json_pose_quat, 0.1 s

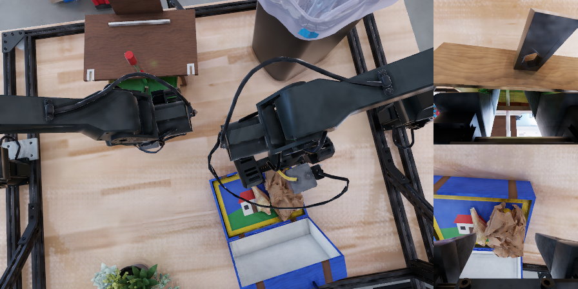R -94 -139 122, -34 -6 -94, 20 -98 -1, 79. L 116 127 82, 57 2 -82, -4 100 0, 39. Camera -121 -3 697, 17 -3 -98, -15 -99 0
{"right": {"position": [-0.094, -0.139, 0.122], "rotation": [0.015, 0.979, 0.100, -0.176], "gripper": 0.079}, "left": {"position": [0.116, 0.127, 0.082], "rotation": [0.300, -0.020, 0.954, 0.004], "gripper": 0.039}}

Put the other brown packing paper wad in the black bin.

{"right": {"position": [-0.101, -0.141, 0.103], "rotation": [0.016, 0.979, 0.101, -0.176], "gripper": 0.080}, "left": {"rotation": [0.300, -0.021, 0.954, 0.003], "gripper": 0.040}}
